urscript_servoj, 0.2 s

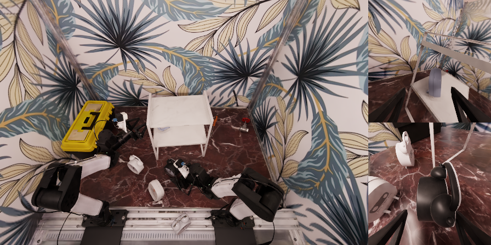R joints 49 83 14 37 -9 3, 203 -36 52, 43 73 -53, 81 -57 -14, 84. L joints -9 86 34 59 33 -22, 398 150 256, 74 -67 9, -66 -68 32, 83. Camera -104 -67 889, 62 -1 -78, 0 -100 1
servoj([0.8527, 1.4488, 0.2501, 0.6450, -0.1603, 0.0452]) # right
rq_move(18) # right
servoj([-0.1565, 1.4961, 0.5976, 1.0283, 0.5731, -0.3772]) # left
rq_move(22) # left

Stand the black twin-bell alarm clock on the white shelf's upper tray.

servoj([0.8551, 1.4954, 0.2820, 0.6991, -0.1466, 0.0600]) # right
rq_move(20) # left
